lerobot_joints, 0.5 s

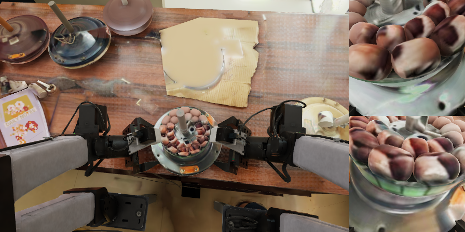R joints -3 88 21 -15 -55 -84, 194 -66 25, 13 82 -55, 99 -11 6, 92. L joints 8 81 13 -10 56 77, 178 91 20, 23 -80 -55, -96 -27 -2, 92. Camera 66 4 575, 34 8 -94, 10 -99 -5
{"right_j1.pos": -3.1, "right_j2.pos": 87.7, "right_j3.pos": 21.4, "right_j4.pos": -15.1, "right_j5.pos": -55.1, "right_j6.pos": -84.4, "right_grip.pos": 100, "left_j1.pos": 8.0, "left_j2.pos": 80.7, "left_j3.pos": 13.5, "left_j4.pos": -10.1, "left_j5.pos": 56.3, "left_j6.pos": 76.8, "left_grip.pos": 100}

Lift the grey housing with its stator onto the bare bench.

{"right_j1.pos": -2.0, "right_j2.pos": 89.1, "right_j3.pos": 19.5, "right_j4.pos": -12.5, "right_j5.pos": -55.4, "right_j6.pos": -81.5, "right_grip.pos": 100, "left_j1.pos": 7.7, "left_j2.pos": 83.5, "left_j3.pos": 13.5, "left_j4.pos": -9.9, "left_j5.pos": 57.1, "left_j6.pos": 78.7, "left_grip.pos": 100}
